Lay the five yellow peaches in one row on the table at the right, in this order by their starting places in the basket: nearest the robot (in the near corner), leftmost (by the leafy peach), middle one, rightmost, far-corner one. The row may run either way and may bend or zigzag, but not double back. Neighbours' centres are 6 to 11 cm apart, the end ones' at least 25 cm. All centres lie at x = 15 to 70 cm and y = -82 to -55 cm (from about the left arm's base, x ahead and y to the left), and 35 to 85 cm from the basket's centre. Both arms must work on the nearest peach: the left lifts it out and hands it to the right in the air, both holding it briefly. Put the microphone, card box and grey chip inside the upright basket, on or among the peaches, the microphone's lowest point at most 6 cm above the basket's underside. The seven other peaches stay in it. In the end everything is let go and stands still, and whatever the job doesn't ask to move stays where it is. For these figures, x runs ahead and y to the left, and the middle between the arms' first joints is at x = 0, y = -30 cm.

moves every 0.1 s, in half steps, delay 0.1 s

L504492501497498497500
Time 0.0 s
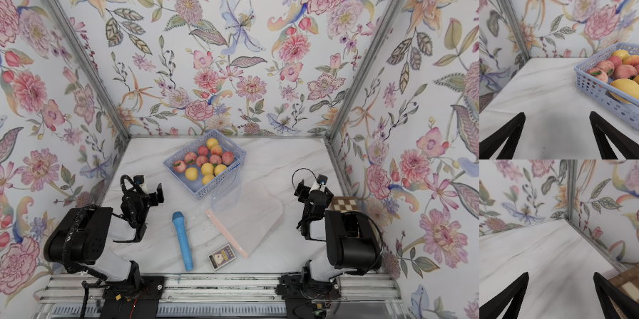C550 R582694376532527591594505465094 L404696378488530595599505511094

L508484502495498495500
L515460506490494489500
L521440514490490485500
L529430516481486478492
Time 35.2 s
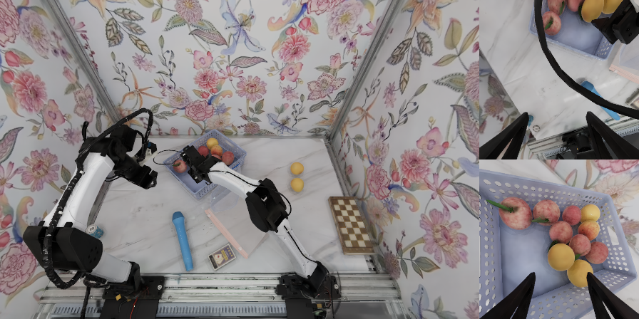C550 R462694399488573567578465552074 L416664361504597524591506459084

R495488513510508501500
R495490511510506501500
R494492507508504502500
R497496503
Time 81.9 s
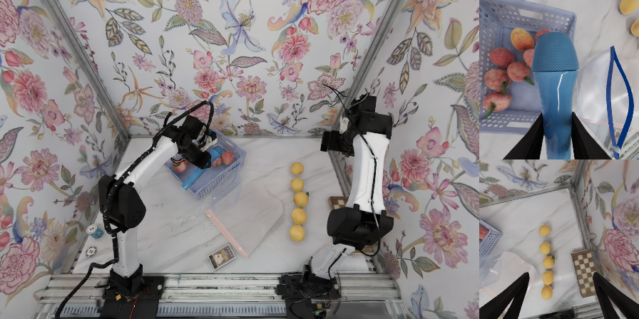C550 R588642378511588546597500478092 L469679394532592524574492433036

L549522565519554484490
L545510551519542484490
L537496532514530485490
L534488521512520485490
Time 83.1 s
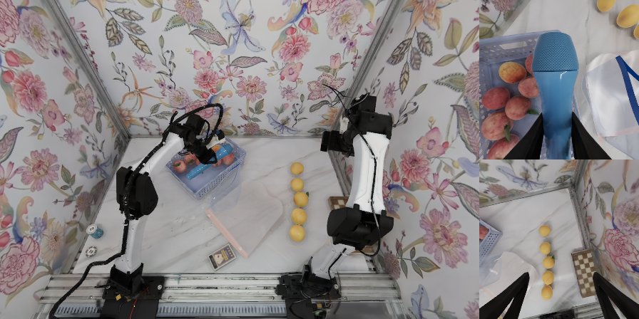C550 R588642378511588546597500478092 L475683402544587523555494417036

hold
hold
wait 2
L498520499495500505490
L498540499490500506490
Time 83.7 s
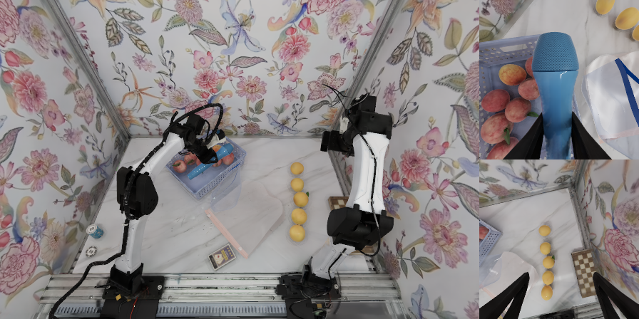C550 R588642378511588546597500478092 L476683403545586523554494416036

L497592495479500511490
L495636488469500517490
L493646486466500518490
L492636483468500519490
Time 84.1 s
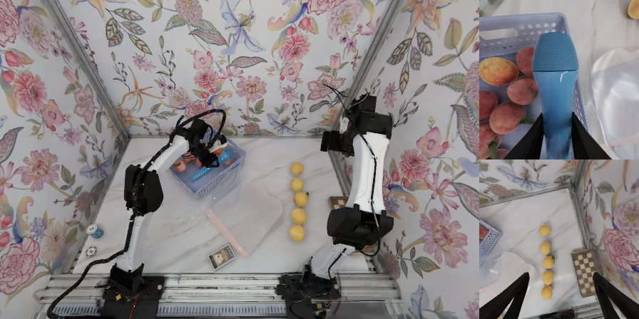C550 R588642378511588546597500478092 L476700404541590512555486418036

L491592485480500513490
L492554490491500510490
L494522492496500507490
L494512492
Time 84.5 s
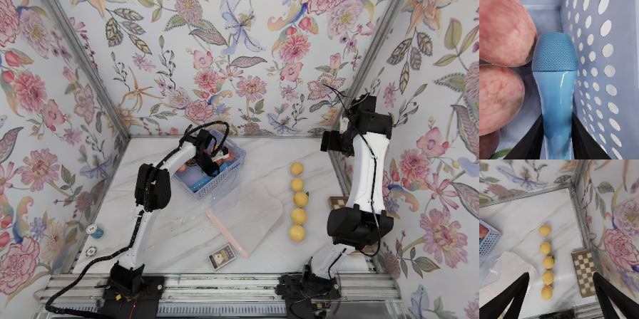C550 R588642378511588546597500478092 L475712403538592505556482419036

L490512489497500505490
L492512490497500505490
L493512488497500505490
L493512486496500507490
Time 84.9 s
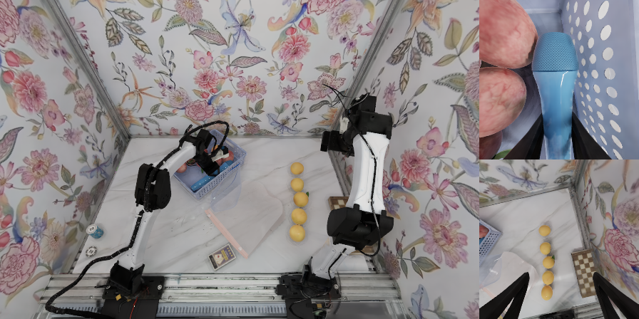C550 R588642378511588546597500478092 L476712404538592506556482419036

L491512487496500507490
L488512489496500507490
L488508489497500505490
L490508491497500505490
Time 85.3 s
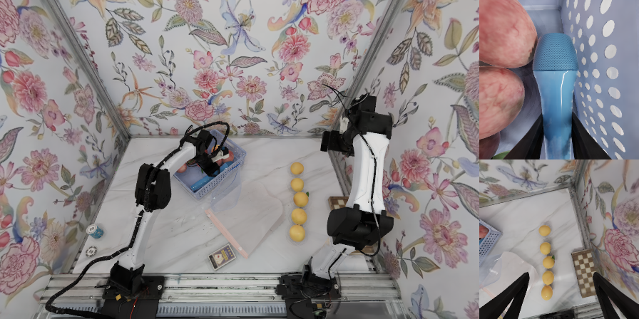C550 R588642378511588546597500478092 L475712403537593505556482419036

L494504492
L494504492
L496504493
L495504495
L495502495
L495504495
L495502495
L495502495
L495502495
L497502495
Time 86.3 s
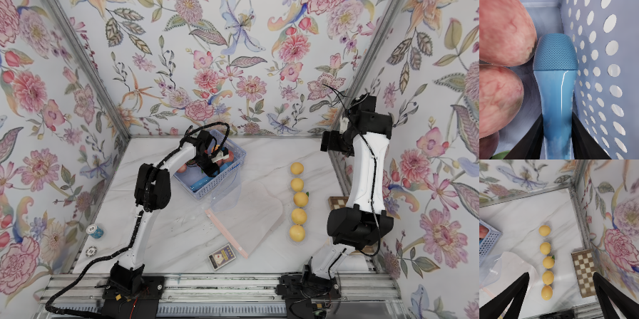C550 R588642378511588546597500478092 L475713403537593506555483418036

L497502495
L497502495
L497502497
L497502497498498501514
L497502497498498501513
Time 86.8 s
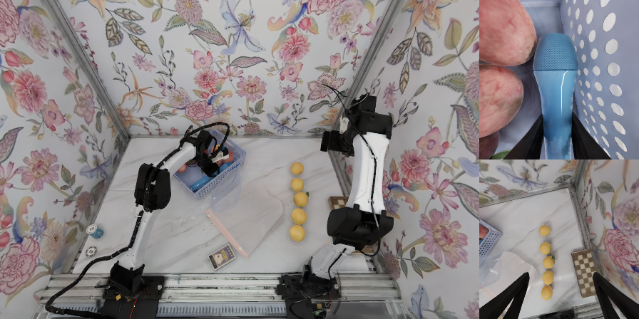C550 R588642378511588546597500478092 L474713402535593505555483419038

L502502501499498498509
L516494517506500491500
L521492522509500488500
L521492522509500488500
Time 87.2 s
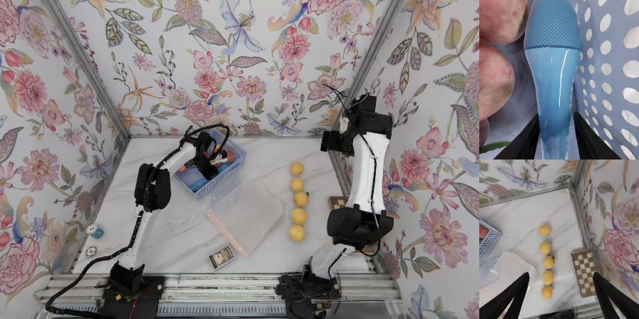C550 R588642378511588546597500478092 L472714399531595501557482420048

L518466519514500487500
L515442514514500487500
L510392509522500485500
L510334509532500480500
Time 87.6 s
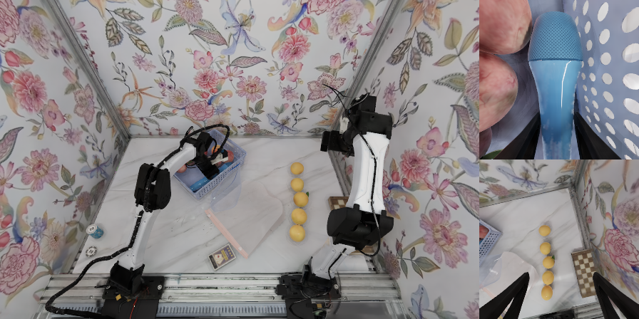C550 R588642378511588546597500478092 L473714401534594503556483419048

L512284511544500474500
L514258516551500470500
L512272503551502472500
L507296487546500475500
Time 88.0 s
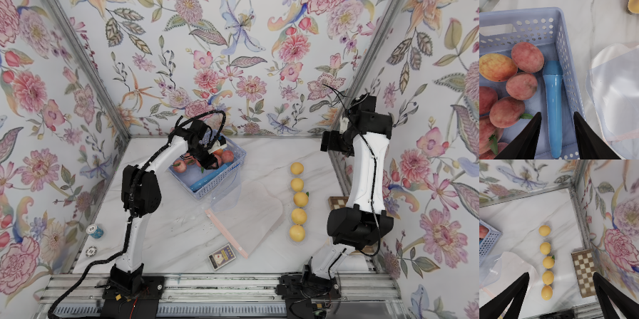C550 R588642378511588546597500478092 L475683402544587522554494416048

L509338440531500485506
L513366402520502493506
L518404362509502504510
L520430338500502515507
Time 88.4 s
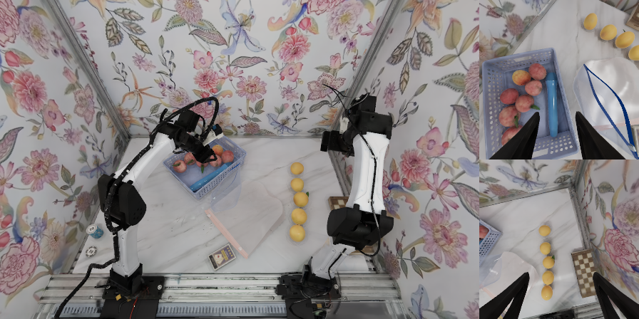C550 R588642378511588546597500478092 L477664390548582530552501415056

L512454327492498521509
L501468331490494524506
L493482331487492526509
L491490330487490527506
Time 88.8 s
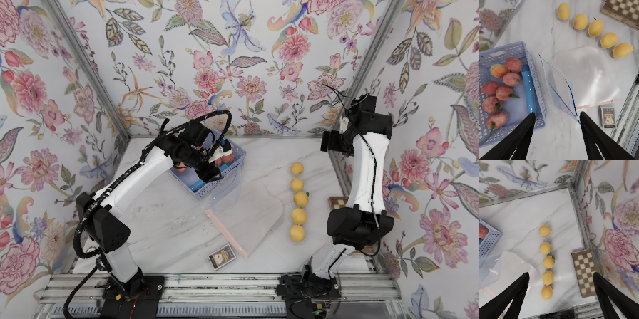C550 R588642378511588546597500478092 L482660365542588524548501412066

L488510333486490529508
L487526337486488529505
L483558351486486531505
L484576364486486529500
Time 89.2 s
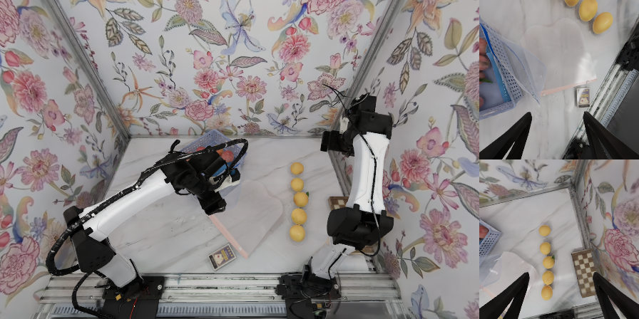C550 R588642378511588546597500478092 L485664336529595514544499410076

L486594389489486528500
L489602408492486523500
L496590435496486515500
L506580454498488508500
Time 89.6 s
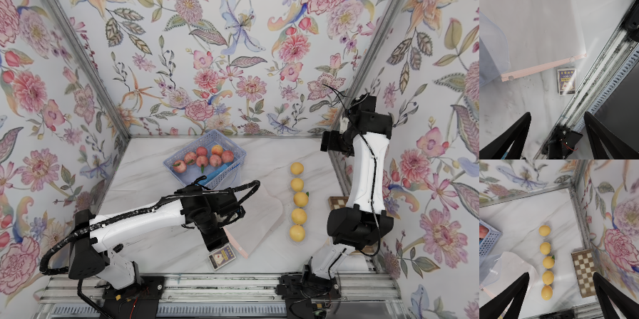C550 R588642378511588546597500478092 L483683314509600503545498411077

L512554476501488502500
L512542487502490501500
L509520496504492499500
L506506502505494497500
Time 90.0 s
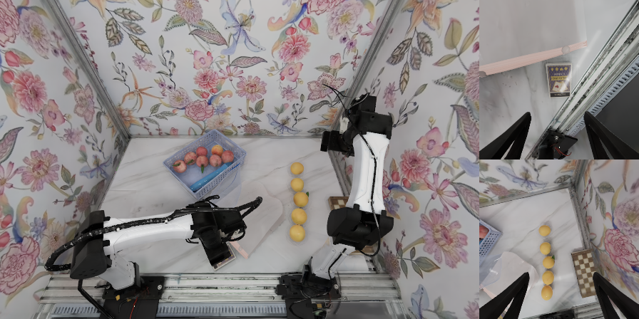C550 R588642378511588546597500478092 L483693308505600500548498412077

L503498503505496497500
L499498504
L497498503
L497498503
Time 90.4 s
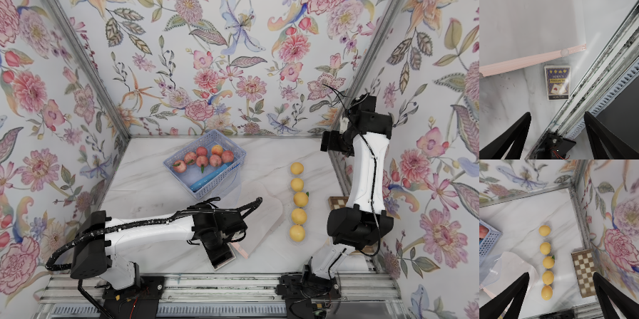C550 R588642378511588546597500478092 L484694308506600500549498413077

L497496503
L497496503
L497496503
L499494502
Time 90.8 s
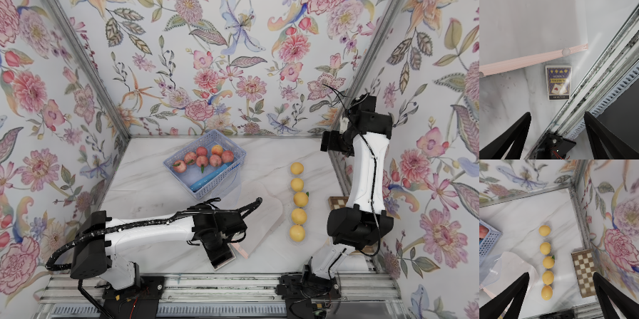C550 R588642378511588546597500478092 L484694308505600502549499413077

L500494500
L500494500
L500494500
L500496500
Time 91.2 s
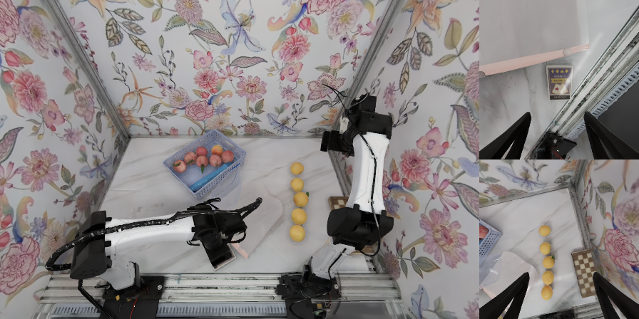C550 R588642378511588546597500478092 L484694309505600502549499413077

hold
hold
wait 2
L504516499
L508532500499500502500
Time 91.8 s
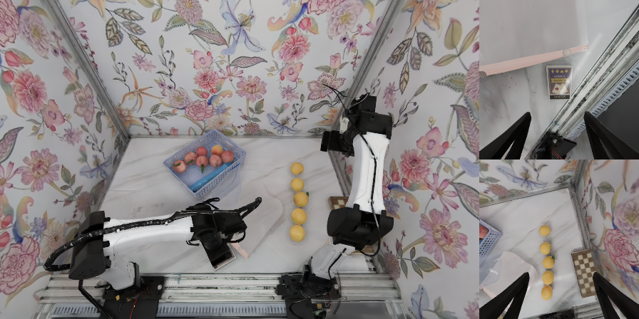C550 R588642378511588546597500478092 L484694309506600503549499413077

L516566500499500504500
L525596500497500505500
L522610502497500505500
L520606503
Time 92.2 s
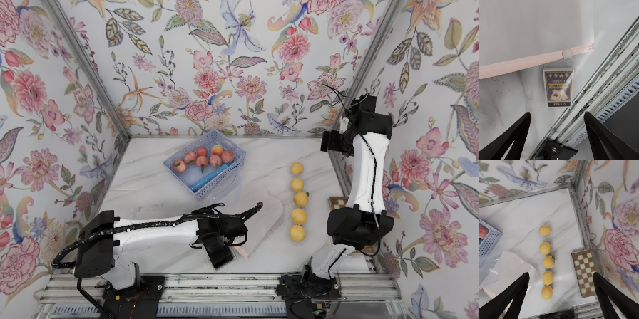C550 R588642378511588546597500478092 L485702308503600502549500413077

L520576503
L522556504
L520534503
L512524501
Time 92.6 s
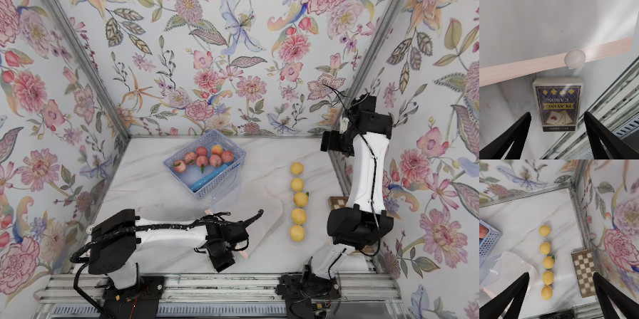C550 R588642378511588546597500478092 L486714309504600502549500413077

L507518498
L501518496
L499518496
L497518495
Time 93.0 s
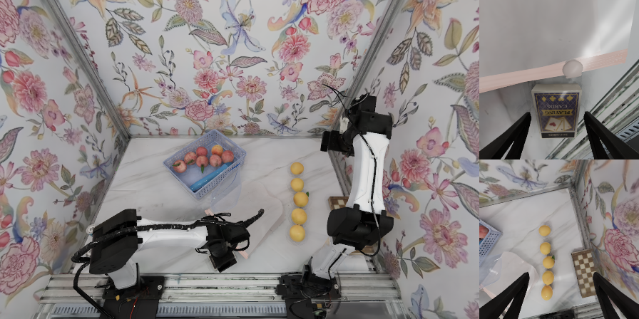C550 R588642378511588546597500478092 L487714309506600502549499413077

L497514495
L499508496
hold
hold
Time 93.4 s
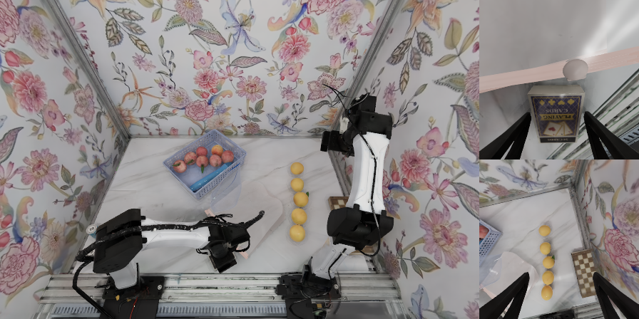C550 R588642378511588546597500478092 L487716309504600502549500413077

hold
hold
L500500500500500500467
L500500500500500500467
L500500500500500500482
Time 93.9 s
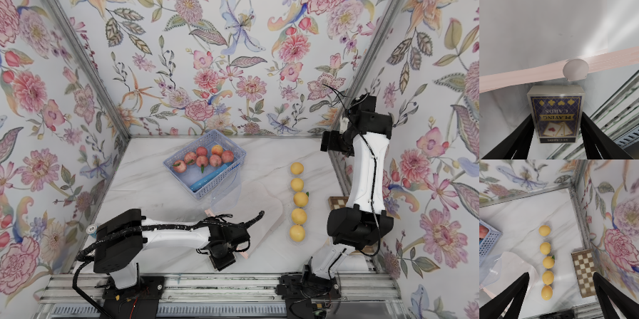C550 R588642378511588546597500478092 L487716309503600502549500413057

L500500500500500500494
L500500500500500500494
L500500500500500500494
L500474500500500500504
L500450500
L500398506
L501354513503500497500
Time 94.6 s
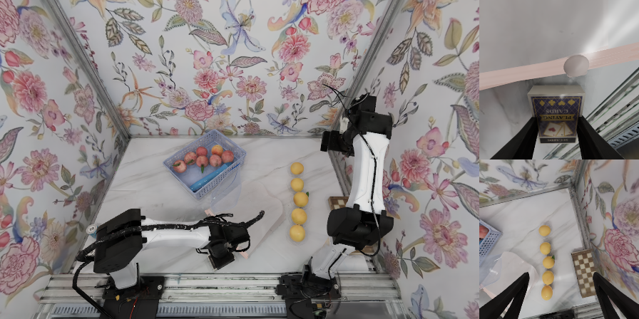C550 R588642378511588546597500478092 L486713309501600501549500413052

L489322534507496489500
L468316552509494488500
L441330574511492490500
L431342583512492495500
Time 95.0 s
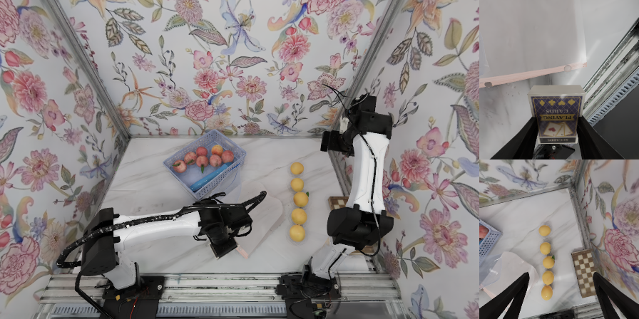C550 R588642378511588546597500478092 L488686316510599505554498416052

L427364599516494496500
L423378612518496496500
L415406627517496498500
L413426636516496500500
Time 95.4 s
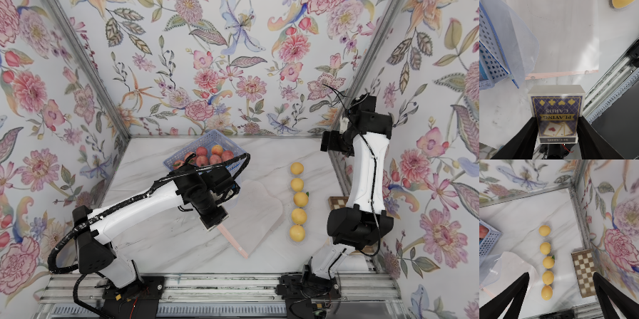C550 R588642378511588546597500478092 L480670332514598511560500420052

L417456644515498504500
L424480648513502505500
L428496649511502505500
L429502651512502503490
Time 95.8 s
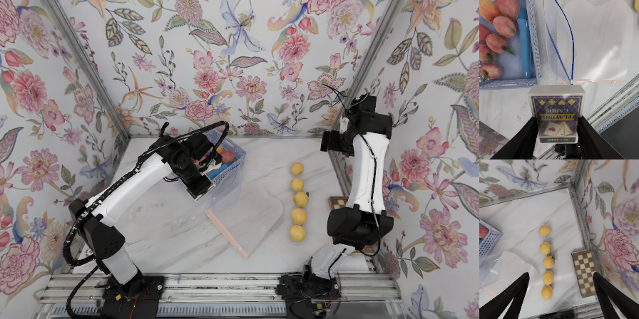C550 R588642378511588546597500478092 L465664360511598518568506427052

L434516648512502503490
L439528645510502501504
L448556635508502500500
L454576629506500500500
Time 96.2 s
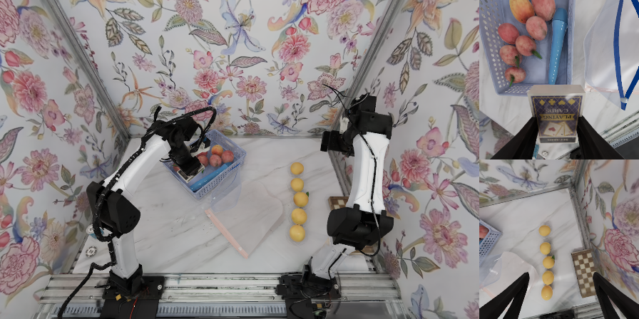C550 R588642378511588546597500478092 L453672382507598518571508430052

L460598614499500502500
L468608607498500501500
L479618579491502502500
L488624555484502504500
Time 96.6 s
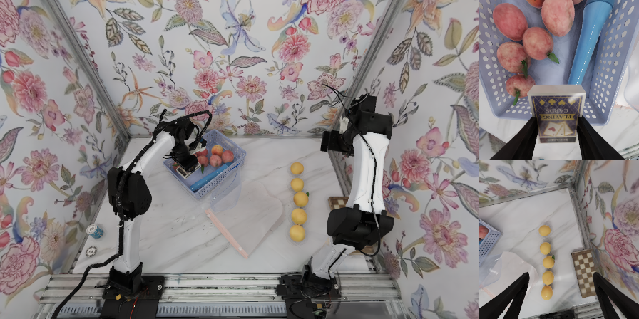C550 R588642378511588546597500478092 L447691395504599512573505432052

L496608532484504504500
L501592521487504503500
L499560512494504500500
L501534513
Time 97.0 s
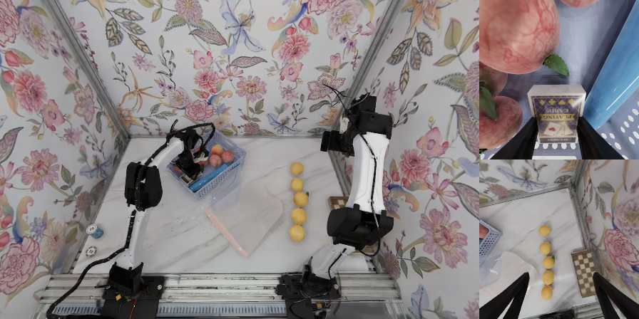C550 R588642378511588546597500478092 L445714399499600498573499432052

L500510515505504495500
L501504513505504495500
L501504513505504495500
L501504513505504495500
L501502513505504495500
L501504513505504495500
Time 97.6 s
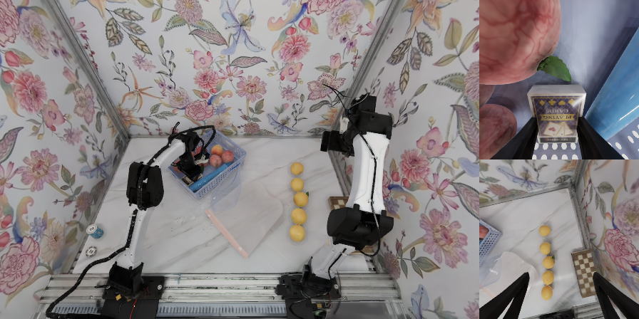C550 R588642378511588546597500478092 L445715399499600498573499432052

L501502513505502497500
L500500508505502497490
L500498506502502499504
L500498506
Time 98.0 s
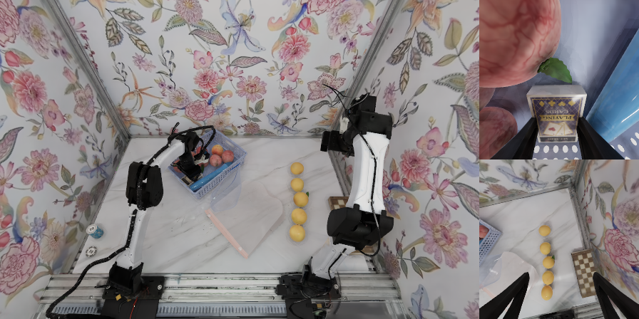C550 R588642378511588546597500478092 L445715399501600499572499431052

L500498506
L500498506
L500498506
L500500506
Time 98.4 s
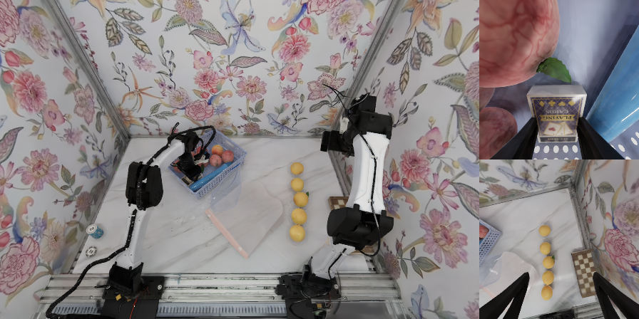C550 R588642378511588546597500478092 L445715399501600499572499431052

L500498506
hold
L499500496
L498500491
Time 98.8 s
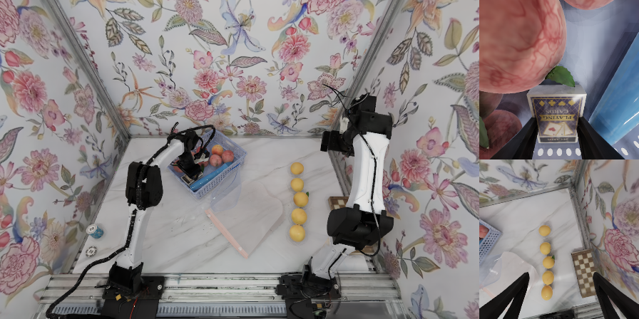C550 R588642378511588546597500478092 L446715402502600502572500430052

L499500489
L499500489497498503490
L497500489497498503518
L497500489497498503519
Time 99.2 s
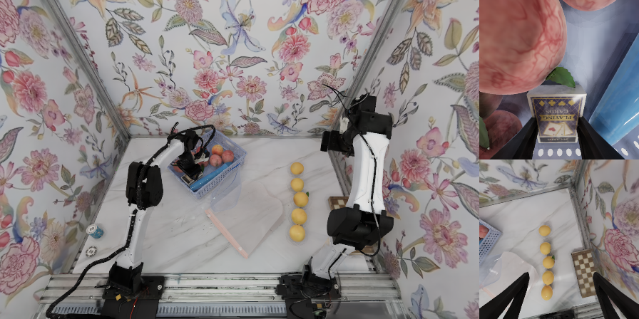C550 R588642378511588546597500478092 L446715402502600502572500430056

L496500491497498503513
L496500491
L496500493
L495500495
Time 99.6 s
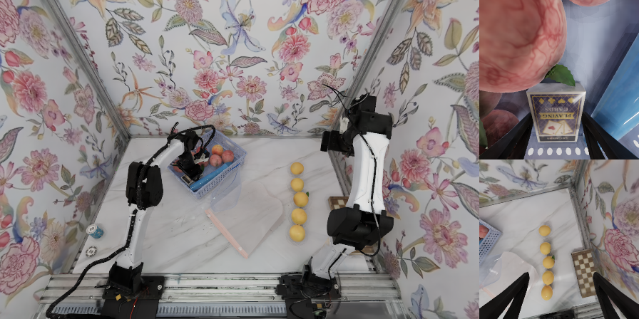C550 R588642378511588546597500478092 L445715401501600501572500431069

L497476497504498499500
L500450500509500496500
L499398502520500493500
L500346508532502490500
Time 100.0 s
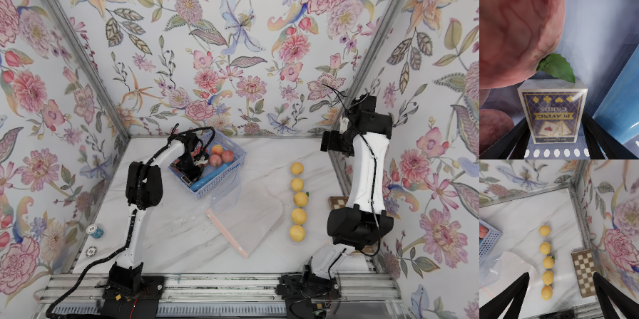C550 R588642378511588546597500478092 L445715399501600500572499431069

L479322486531504492500
L456326464526506494500
L424366428511510499492
L402398408499514504492
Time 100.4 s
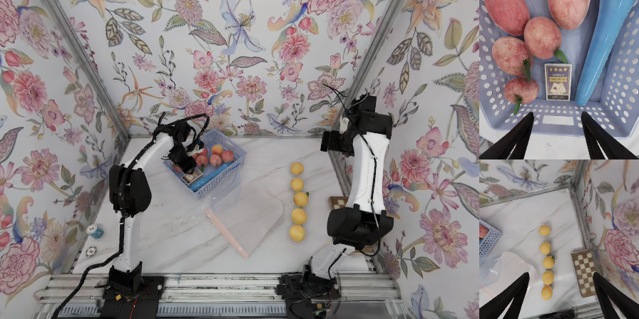C550 R588642378511588546597500478092 L441692396504599513572506431068

L391430397495516505493
L388444390492520506500
L390456384495522505500
L389462386497524505500
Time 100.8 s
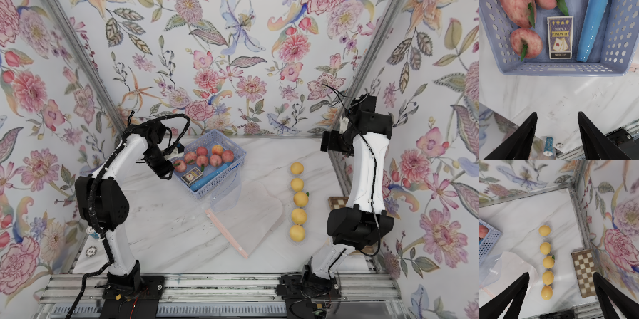C550 R588642378511588546597500478092 L421681377502600507570504429060

L390472384497524505500
L391478389497526505500
L391488389496526507500
L391494389496528507500
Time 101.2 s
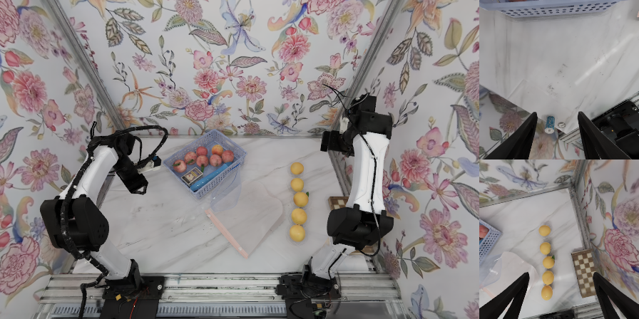C550 R588642378511588546597500478092 L402679358500600502567502426060

L391508389496530507500
L391516389494530507500
L394534393494532507500
L396544400496534509500
